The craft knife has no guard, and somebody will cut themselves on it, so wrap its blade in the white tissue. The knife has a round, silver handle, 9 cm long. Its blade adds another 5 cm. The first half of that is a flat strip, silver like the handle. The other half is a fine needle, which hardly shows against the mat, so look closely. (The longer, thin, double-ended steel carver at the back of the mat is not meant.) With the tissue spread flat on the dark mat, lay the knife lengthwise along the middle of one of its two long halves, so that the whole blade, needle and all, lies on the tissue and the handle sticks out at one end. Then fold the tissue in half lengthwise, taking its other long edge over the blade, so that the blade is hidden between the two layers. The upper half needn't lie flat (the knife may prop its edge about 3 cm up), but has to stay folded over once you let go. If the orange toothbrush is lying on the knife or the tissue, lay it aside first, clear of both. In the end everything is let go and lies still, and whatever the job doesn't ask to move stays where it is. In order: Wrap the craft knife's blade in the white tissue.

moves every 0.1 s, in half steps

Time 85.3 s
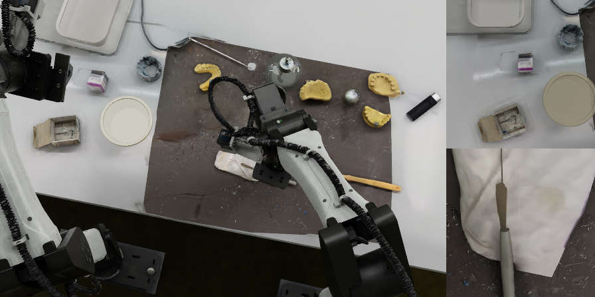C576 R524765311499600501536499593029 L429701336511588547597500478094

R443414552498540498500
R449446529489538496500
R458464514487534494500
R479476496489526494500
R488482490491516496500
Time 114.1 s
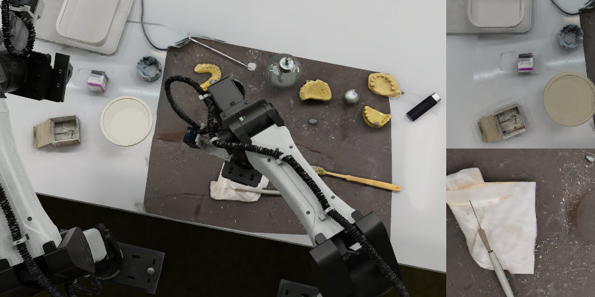C576 R511754307501600499530501595029 L429701336511588547597500478094

hold
R497522507
R496546511
R494568513500498500500
R496580511
R496574511
R496550513
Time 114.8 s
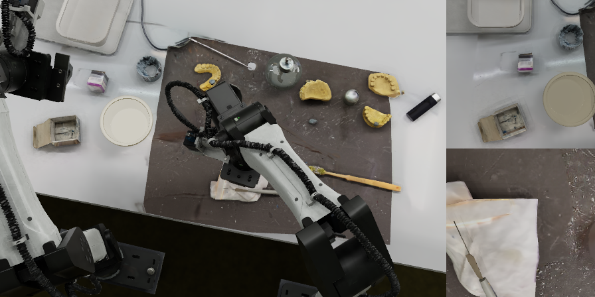C576 R511764308503600497530502595029 L429701336511588547597500478094

R496542513505498503500
R500540508505498503500
R503544504
R502540502
R503536504
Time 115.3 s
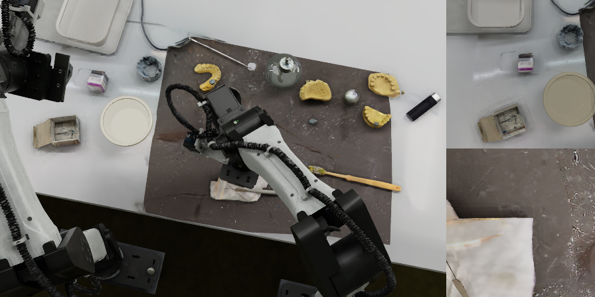C576 R510768309502600498530501595029 L429701336511588547597500478094

R503536504
R504530501
R504532501
R504532501
R504530499
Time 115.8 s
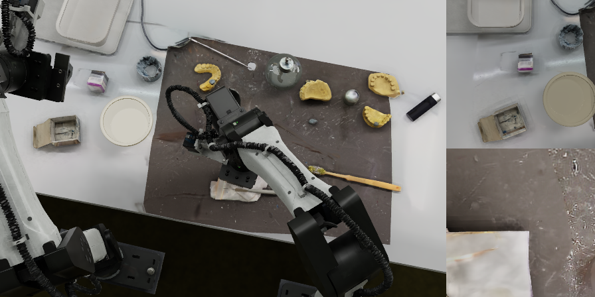C576 R510771309501600499530501595029 L429701336511588547597500478094

R506526499
R506522499
R506520499
R505520497500498500495
R507520496498498500495
